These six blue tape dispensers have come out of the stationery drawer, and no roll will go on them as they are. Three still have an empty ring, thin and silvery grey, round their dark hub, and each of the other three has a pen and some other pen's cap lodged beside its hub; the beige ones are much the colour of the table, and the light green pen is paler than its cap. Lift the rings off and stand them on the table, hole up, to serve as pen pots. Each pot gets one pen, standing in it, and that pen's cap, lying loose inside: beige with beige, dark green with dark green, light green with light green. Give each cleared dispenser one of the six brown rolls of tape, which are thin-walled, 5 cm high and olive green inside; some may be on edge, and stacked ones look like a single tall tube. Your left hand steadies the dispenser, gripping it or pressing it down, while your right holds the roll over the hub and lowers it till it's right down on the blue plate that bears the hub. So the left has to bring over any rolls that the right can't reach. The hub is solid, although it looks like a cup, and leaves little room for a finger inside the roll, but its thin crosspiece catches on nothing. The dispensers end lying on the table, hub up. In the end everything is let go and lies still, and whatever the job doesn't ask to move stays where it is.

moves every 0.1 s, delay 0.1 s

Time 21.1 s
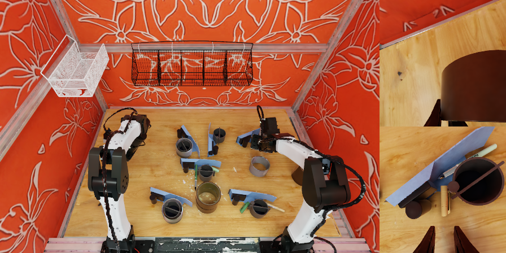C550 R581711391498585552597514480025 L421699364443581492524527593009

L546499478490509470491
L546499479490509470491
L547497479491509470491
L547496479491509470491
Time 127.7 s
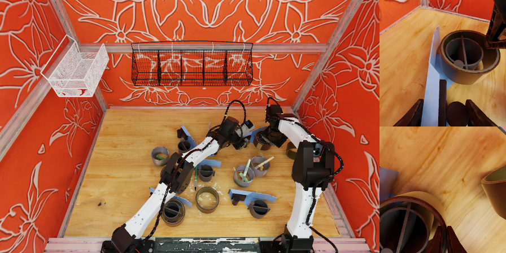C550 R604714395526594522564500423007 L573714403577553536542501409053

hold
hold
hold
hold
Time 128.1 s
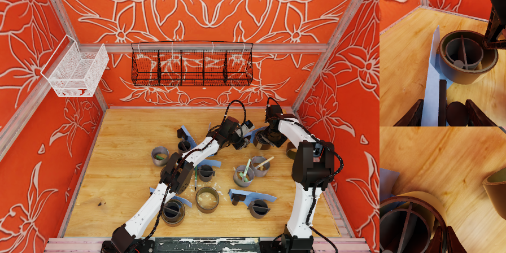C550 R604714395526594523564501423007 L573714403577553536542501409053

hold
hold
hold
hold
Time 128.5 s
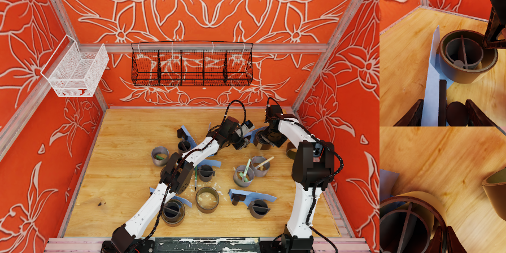C550 R604714395527594523564500423007 L573714403577553536542501409053

hold
R500504499
R500507499
R500507500
R500503501
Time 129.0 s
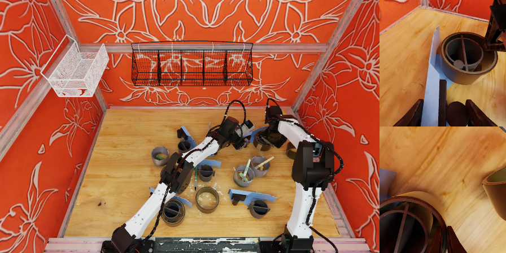C550 R604715395527594522564500423007 L573714403577553536542501409053

R500503501500500501514 L499500500500500500523
R500503501500500501509 L499500500500500500523
R500502501500500501506 L500500500500500500521
R500503500 L501488501
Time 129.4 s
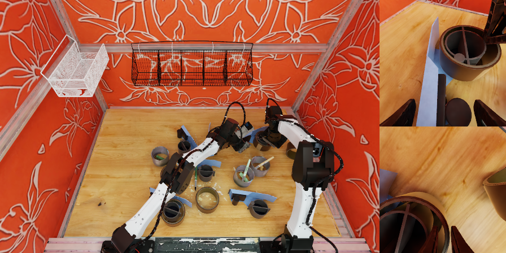C550 R604715395527594523564500423017 L572719402576556534542499409074

R500503500 L504471504505500496500
R500503499 L504467505506500495500
R500503499 L504467505505500495500
R500486495498500501500 L500455504507500493500
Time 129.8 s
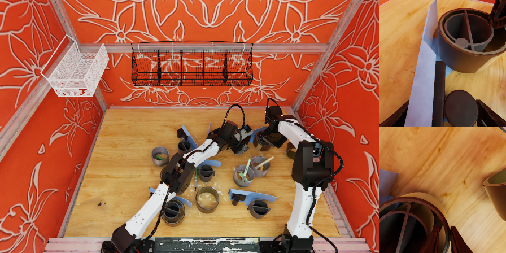C550 R604715396527593523564500423016 L572722402575558533542498409074

R500470492 L495444501509501492500
R499454492 L489438497509501492500
R499441495503501500500 L486436497509501492500
R492438492505501500500 L480446498508501493500
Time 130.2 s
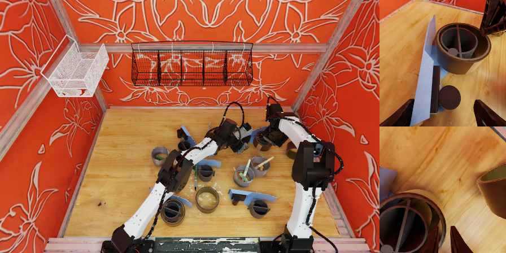C550 R604710395527594520564498423016 L570713399576555534541499409074

R484440486506500500500 L476458497506501495500
R473449480506499500500 L473473495504501497500
R466457476506499499500 L472481494504502498500
R470467476506500499500 L476485494504503499500
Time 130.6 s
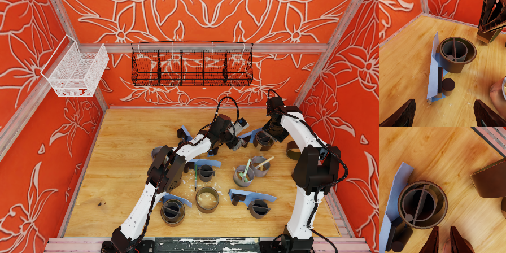C550 R598697392526593525566502425016 L562703396578551535541500409074

R471478472504501498500 L474484494504504499500
R473484471504502498500 L471484494504504498500
R472485471504502498500 L469484492504504498500
R470485472505501498504 L467484492504505498496
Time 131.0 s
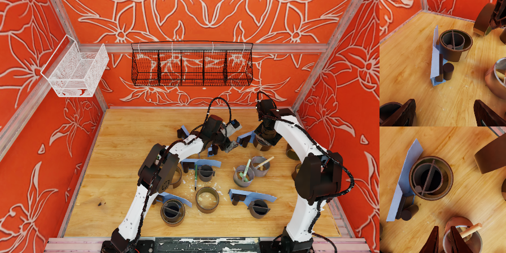C550 R585694383526593527570502428016 L551702393579552533538500408074

R470484473506501498500 L467485492504506499500
R472486473506502498500 L467488491504506499500
R471487473506502498508 L465490491504507499493
R472488473506502498507 L465493491503507499493
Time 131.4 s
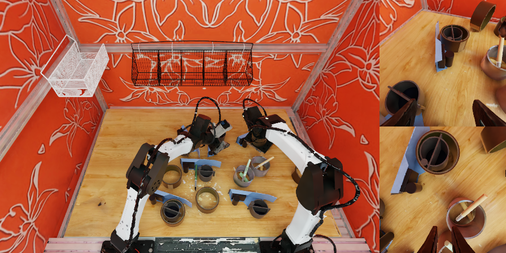C550 R575693376526592530573502431021 L541699391580552531536501407070

R473489472505501498500 L465493492503507500500
R473489471505501497508 L465494493502508500492
R473490471505501497508 L464496493502508500492
R474490472505502497500 L464499492500508501500
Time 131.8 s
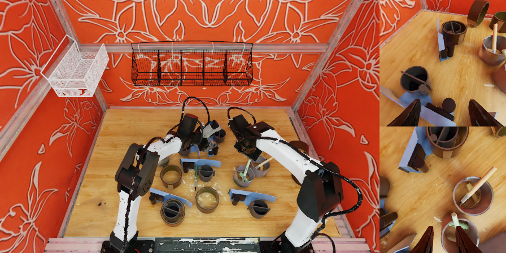C550 R562693368526591533576502435031 L529697390581550529531503405060

R475490471505502497500 L462503492499508502493
R476490471506502497500 L462504492498509502493
R477491471505502497500 L463505491498509502500
R477491471505501497505 L462506491497509502494
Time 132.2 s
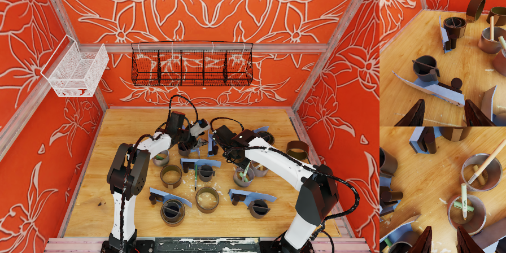C550 R550694359526589537579503438033 L517696391582550526527505404051

R477491472505501496505 L463505492497509501494
R477491474505501496500 L464504493496509501500
R476493475505501496500 L465501497497509501500
R474494477505502496500 L466500500497509500500
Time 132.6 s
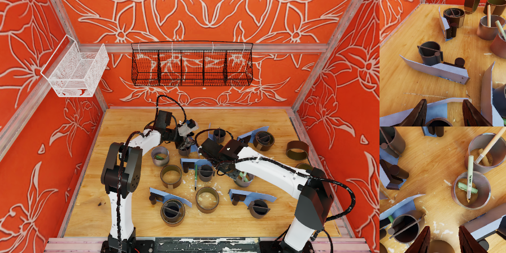C550 R539693350525588540582503442037 L504698392582552522523505403046

R474494478505502495500 L468504501496509500500
R473495478505501495495 L468514502493508500500
R474496477505501495495 L469522502491508500500
R476496477504501495500 L470523502490508500500
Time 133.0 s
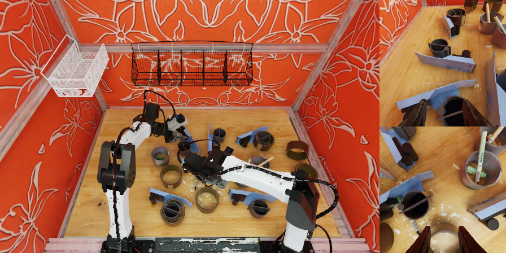C550 R527694342525587543584503446035 L493694397583552521518510402046

R475498478504501495500 L472521505490508500500
R475501479505501496500 L475519508491507499500
R475503479505501496500 L477519508490507498500
R476508481505500496500 L481523509489506498500
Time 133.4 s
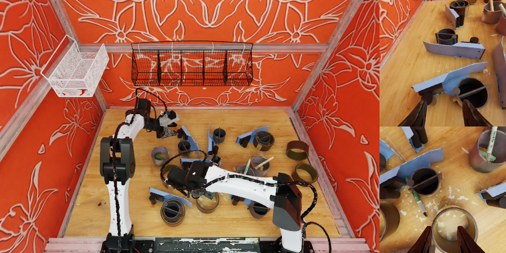C550 R514697333525585546586502449033 L482696406583553518513512402046

R478510485505500496500 L484524509489505498500
R483511489505500496500 L488525506488504497500
R491506494505501497500 L493522498488503497500
R497503500504502497500 L499524495488503497500
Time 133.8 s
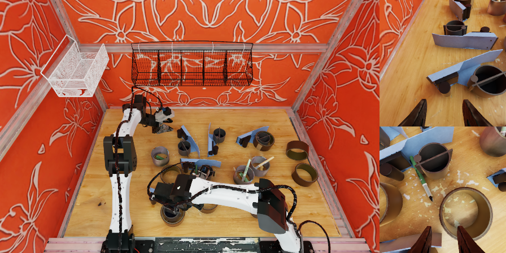C550 R506703327526584547587500451033 L477699413582554516510513401046

R501502504504502498500 L503526493488502497500
R502503506504501498500 L504527495488502496500
R503503506504501498500 L505528494488502496500
R505504505504501496500 L505526494489501496500
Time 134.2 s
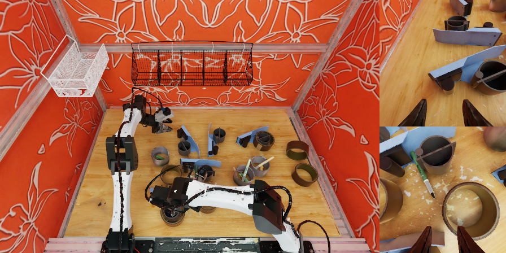C550 R504705327524584548587502451033 L477703415583555514510510401046

R507505505503501495500 L505523493489501496500
R507506505503501495500 L505521493490501496500
R508506505503501495500 L505523495490501496500
R508505505503501495500 L505524494489501497500
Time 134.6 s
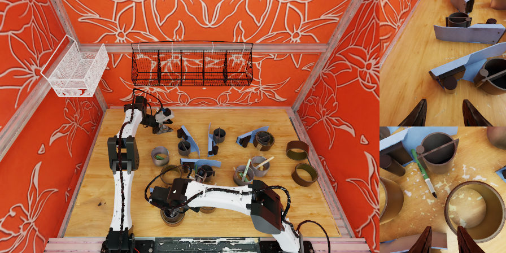C550 R504707328525584548587502451033 L477705416583555514510510401046

R508503505503501495500 L505520493490501497500
R508502504503501495500 L504517490489501496500
R509500504503501495500 L505515489489501497500
R509500504503501495500 L505515489489501497500
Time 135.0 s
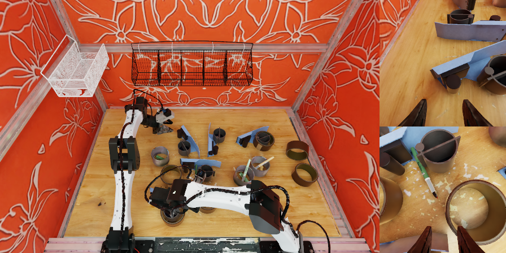C550 R504708328524584548587503451033 L477707417583555514510510401046

R510499504503501495500 L504515489490501497500
R510499504503501495500 L504517488489501497500
R509499503502501495500 L504516489490501497500
R507499502501501496500 L503511491493501498500
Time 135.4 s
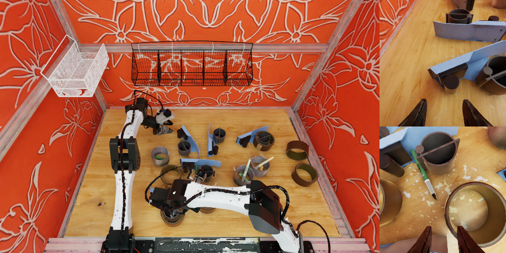C550 R504708328526583549587502451033 L477709416583554511509506401046

R505499501 L502502495496500498500
R502498500 L501495498
R500498500 L500495500
R499498500 L500496500
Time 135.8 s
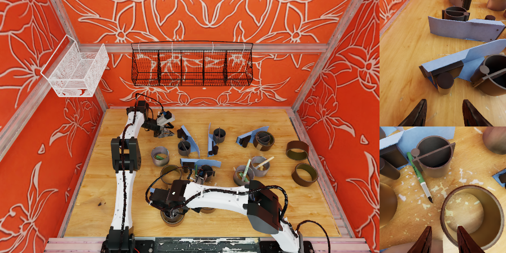C550 R506708328529582550587499451033 L478712414584553507509500400046

R498498500 L499496500
R498498500 L499497500
R498499500 L499497500
R498499500 L499497500
R498499500 L499495501
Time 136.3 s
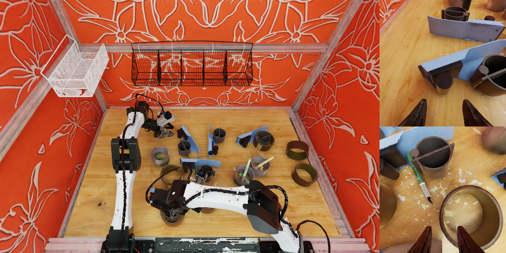C550 R506708328529582550587499451033 L478712414584553507509498400046

R498499500 L499493502
R498499500 L499493503503500500500
L500493502
L500493502
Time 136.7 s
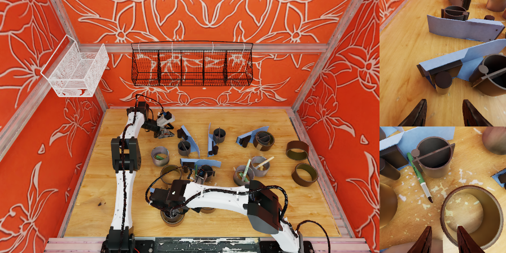C550 R506708328529582550587499451033 L478712414584553507509498400046

L500495502
L500498501
hold
hold
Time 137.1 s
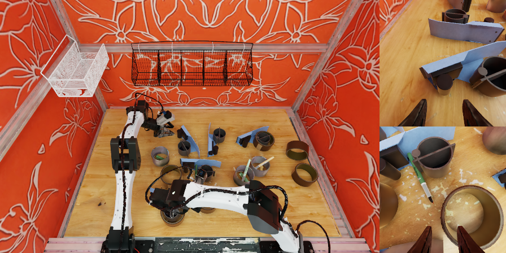C550 R506708328529582550587499451033 L478711414584553508509500400046

hold
hold
R499506505501500502500 L506503503
R499511510501499503500 L513505505501500500500
R500511509 L513505505
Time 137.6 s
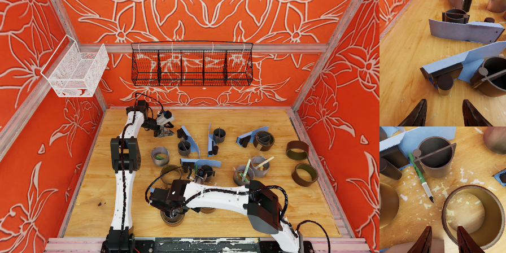C550 R505708329528582550587501451033 L479710415584553508509501400046

R504512509 L514509503
R504509508 L512512501
R505508506 L509511500
R505506506 L508506502
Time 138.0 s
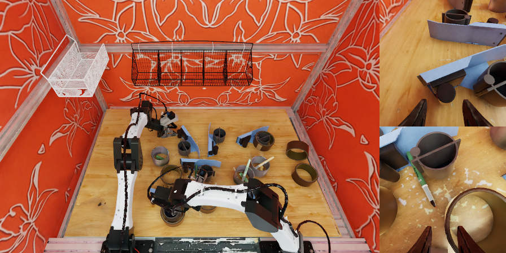C550 R506712331527582550586502450033 L483713415585552508509501400046

R505505505500499499500 L508503502
R505504505 L508502502
R507505504 L508502501500500501500
R509507504 L508503500
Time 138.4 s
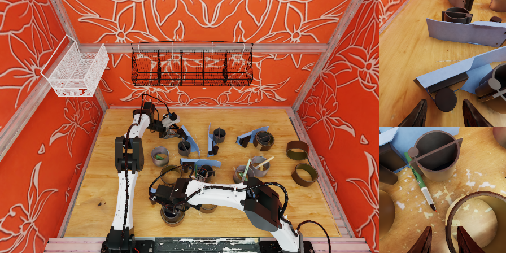C550 R507714333527582550586503449033 L485715415585552508509501400046

R508506503500499497500 L506503500
R505502502 L503503500
R503499502 L501502500
R503499501
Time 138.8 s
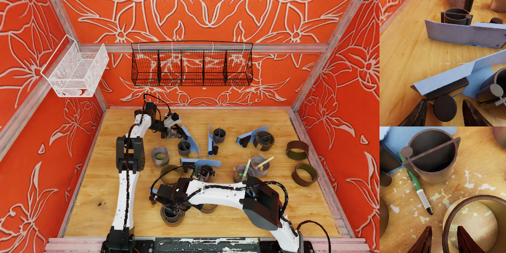C550 R508716333528582549586501449033 L487715415585552507508500400046

R503499501
R503499501
R503499501
R503499501 L500501500500500502460
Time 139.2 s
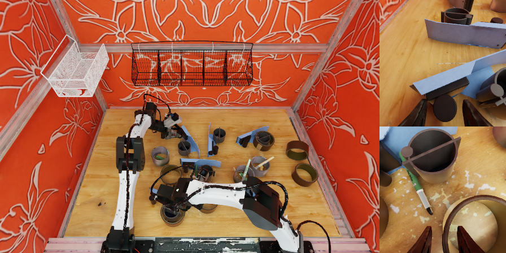C550 R508716333528582549586501449033 L487715415585552507509500400046

R502499501 L500501500500500502460
R502499501 L500501500500500502466
R501498501 L499501500500500501466
L500501500500500501466
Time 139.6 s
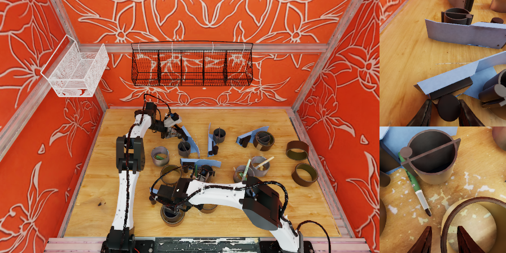C550 R509716333529582550587500450033 L487715415585552508509500400034

R499498500
R499497500
R499497500
R499498500
R499498500
R499498500
R499498500
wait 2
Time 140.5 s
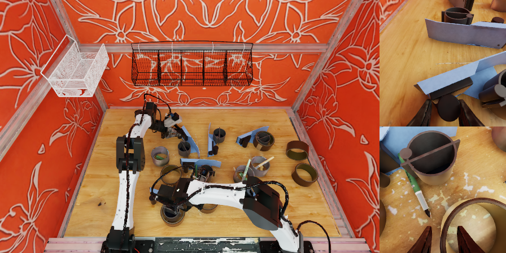C550 R509716334529582550587500450033 L487715415585553508509500400034

hold
hold
R500500500500500500467
R500500500500500500467
R500500500500500500489
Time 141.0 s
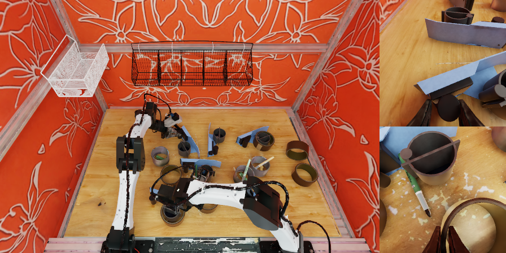C550 R509716334529582550587500450010 L487715415584553508509500400034

R499500500500500500492
R500500500500500500492
R500500500500500500492
R503486499
R507472498500500498492
R507459498500500499492
R506450498500500501492
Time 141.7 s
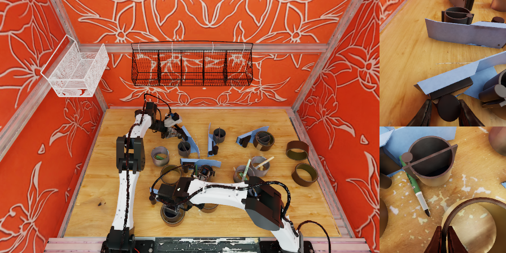C550 R509713333529582550587500450009 L487715415584553508509500400034

R504452499500499500492
R504457499500498499492
R497466507500492498492
R490473516500486497492
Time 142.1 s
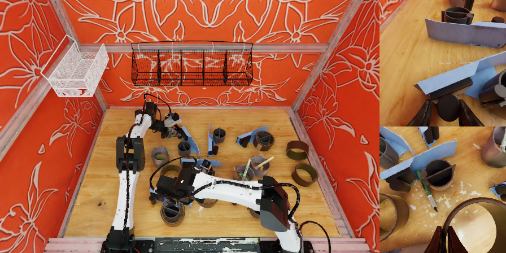C550 R508698334524582552587505451009 L487715415584553508509500400034

R483478526501479498492
R478480534503475499492
R476485535504472499492
R473485535504470500492
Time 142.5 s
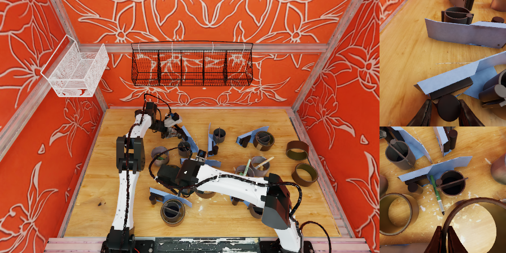C550 R504692342515582555595503470009 L487715415584553508509500400034

R473487532504469501492
R474490529503469500492
R473493526502468501492
R471494524502468501492
